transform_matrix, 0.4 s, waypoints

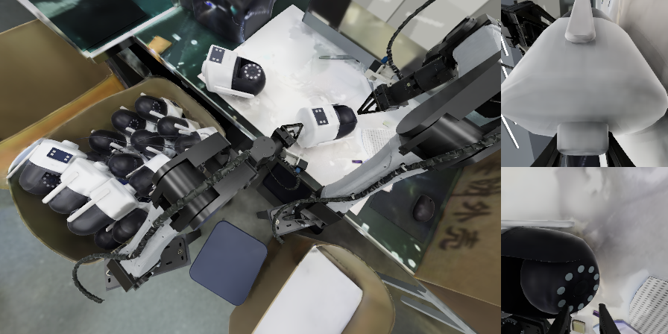R 253 -491 121, 10 25 -96, 3 -97 -25, 27. L 260 -281 66, 41 -91 -1, 0 1 -100, 41. Camera 56 -6 558, 23 -18 -96, -26 -96 12
right matrix: 0.994 0.028 0.103 0.253 0.001 -0.967 0.254 -0.491 0.106 -0.253 -0.962 0.121; gripper: 0.027
left matrix: -0.913 0.004 0.409 0.260 -0.409 0.013 -0.913 -0.281 -0.009 -1.000 -0.010 0.066; gripper: 0.041

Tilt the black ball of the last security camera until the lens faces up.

right matrix: 0.999 0.018 0.047 0.247 0.002 -0.947 0.321 -0.465 0.050 -0.321 -0.946 0.106; gripper: 0.026
left matrix: -0.922 -0.048 0.383 0.253 -0.386 0.094 -0.918 -0.277 0.008 -0.994 -0.105 0.038; gripper: 0.025
